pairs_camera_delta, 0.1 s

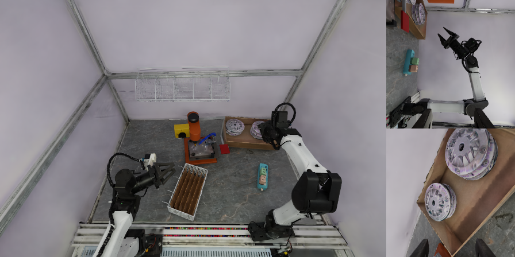R 388 10 881, 4 -7 100, 39 92 5, 47. L -91 171 670, 89 -35 30, -2 -68 -73, 41. Camera 882, -2 -66 -75

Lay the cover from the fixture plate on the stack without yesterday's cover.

done
